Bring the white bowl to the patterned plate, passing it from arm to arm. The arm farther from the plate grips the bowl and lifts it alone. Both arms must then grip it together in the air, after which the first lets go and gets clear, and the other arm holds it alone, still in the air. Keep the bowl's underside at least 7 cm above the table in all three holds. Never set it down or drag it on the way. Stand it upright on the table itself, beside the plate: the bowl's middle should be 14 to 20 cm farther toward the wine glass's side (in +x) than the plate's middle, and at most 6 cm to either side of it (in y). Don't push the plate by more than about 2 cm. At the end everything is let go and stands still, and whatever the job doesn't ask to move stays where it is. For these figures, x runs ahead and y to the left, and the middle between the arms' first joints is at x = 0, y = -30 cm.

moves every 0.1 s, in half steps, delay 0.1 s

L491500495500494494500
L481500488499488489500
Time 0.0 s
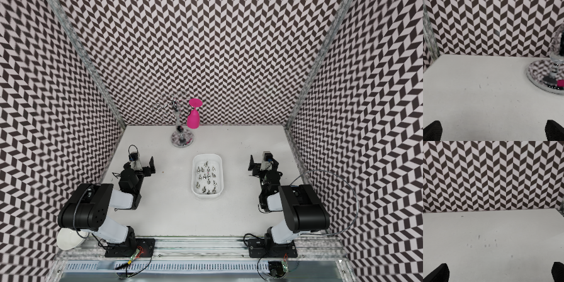C550 R564681377502507600600501498092 L411687380494517598600499506091

L463500475500478479500
L447496466501468472500
L437490459503460464493
L434492456502456462493
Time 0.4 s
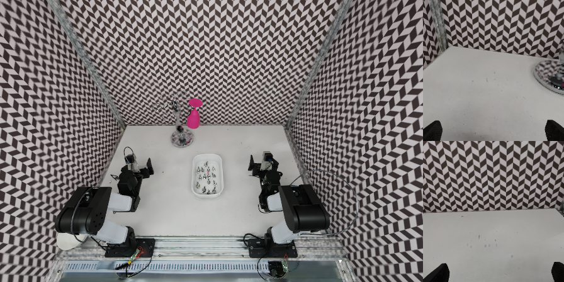C550 R564681377502507600600501498092 L407688376486519597598490516090

L434498454501456460494
L434506451499454459500
L435512446497454459500
L439516445497454459500
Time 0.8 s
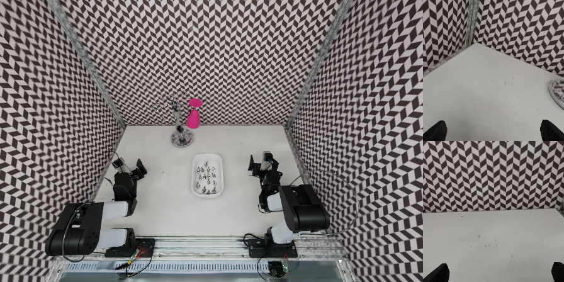C550 R564681377502507600600501498092 L398686370470521593590472535083

L441518441495454458494
L442524439492454458494
L445526436492454458495
L447526436492454458500
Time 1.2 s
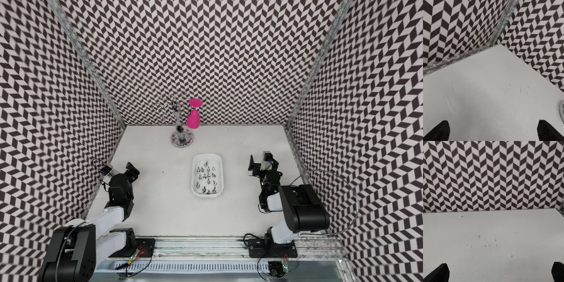C550 R564681377502507600600501498092 L390685362456527586573455552077

L450520436492454458500
L452512437495454458500
L454510434497454459494
L457514431494454459494
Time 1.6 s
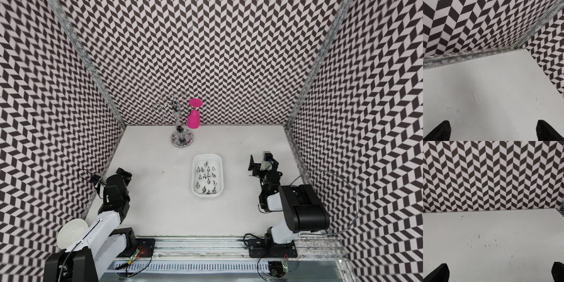C550 R564681377502507600600501498092 L383687353445538575550443565074

L461516427494454459494
L464514427494454459500
L468512422494456459500
L471510422494456459500
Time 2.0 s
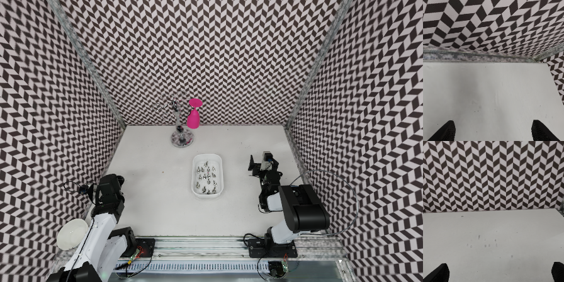C550 R564681377502507600600501498092 L377688343439550561522436574068

L476510422497458459494
L484512423498460458494
L488512421498460458495
L492510423498462458500
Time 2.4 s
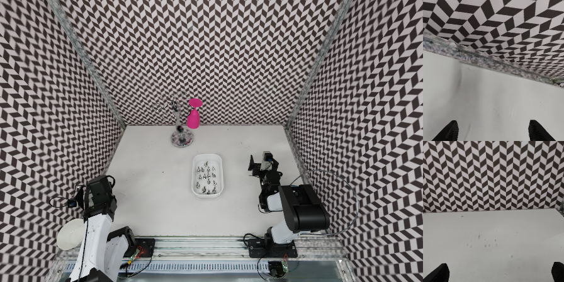C550 R564681377502507600600501498092 L371689332436562546492435576062

L496508424499464456500
L499508424499464456500
L502508423499466456494
L506508425499466456494
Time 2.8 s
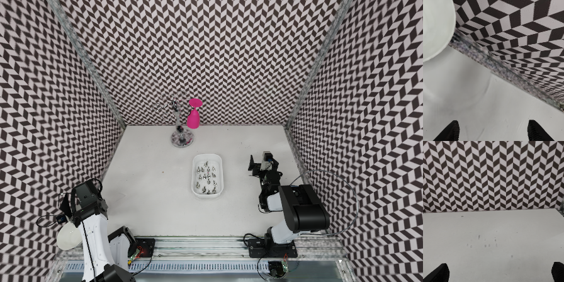C550 R564681377502507600600501498092 L368689319440573533463438569059

L511510426499468456494
L515510427501470455500
L516510426502470456500
L518506430501472457500
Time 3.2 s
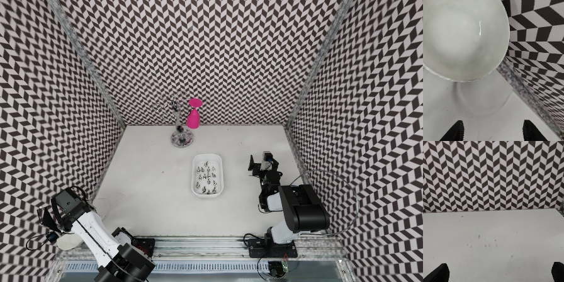C550 R564681377502507600600501498092 L366690306449584520436448556052

L521504457501486469500
L521502465501492472495
L520500466502492477495
L515496462502488477500
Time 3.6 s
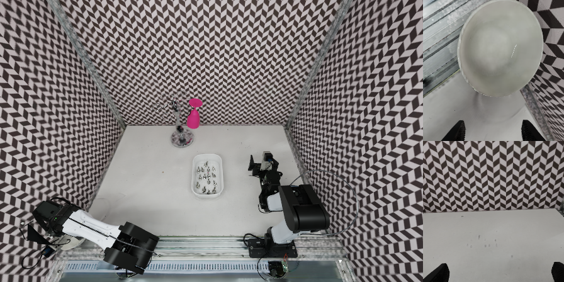C550 R564681377502507600600501498092 L367691297461591515421459545049

L514496470501492482500
L515494478501496482500
L515494481499498486500
L513494482501498487500
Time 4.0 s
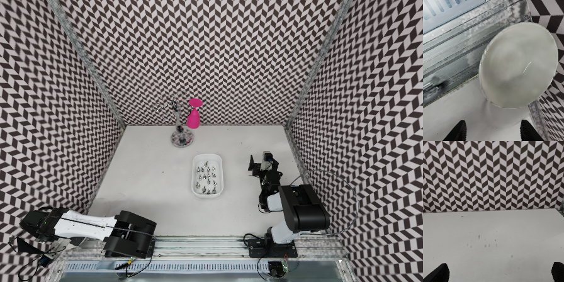C550 R564681377502507600600501498092 L367692291468594512414466538048

L512494484499496489500
L512494484499496489500
L509492484501496490500
L511492488501498493500
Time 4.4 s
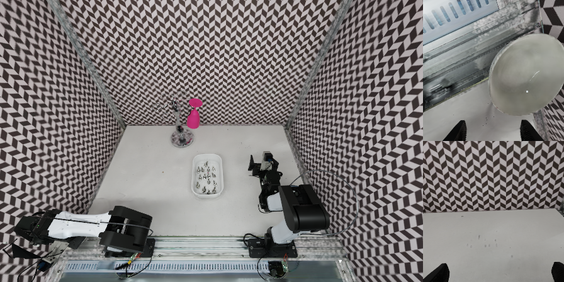C550 R564681377502507600600501498092 L367693288473596510411471535048

L511492494501500493500
L511492499
L510490501
L508490500
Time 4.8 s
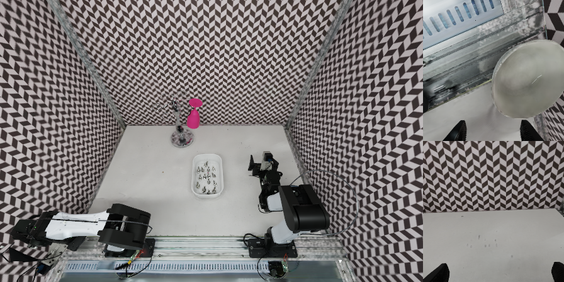C550 R564681377502507600600501498092 L368693287475596510410473534048

L508490500
L507494501
L507498501
L504500501
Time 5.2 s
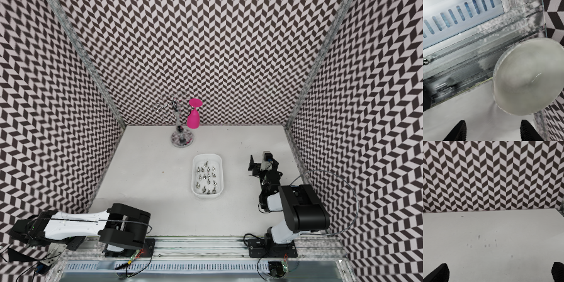C550 R564681377502507600600501498092 L368691287476596511410474534048

hold
hold
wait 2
L493516502503502503494
L487530502506500503494
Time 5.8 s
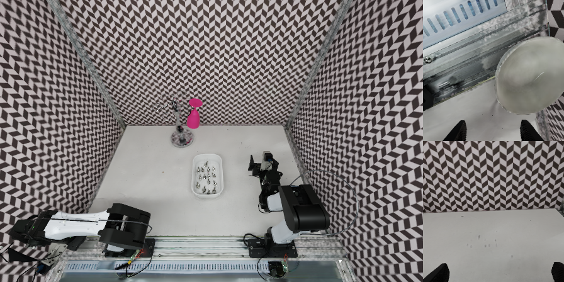C550 R564681377502507600600501498092 L369691287477597511410474534047

L480554504506500503493
L480568504507500501495
L482554505504500504500
L479544505505500507500
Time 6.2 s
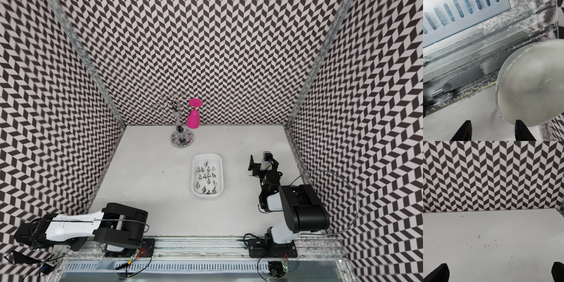C550 R564681377502507600600501498092 L368699288478597513409475534038

L476534505503500508500
L480538507
L486536506
L489530503
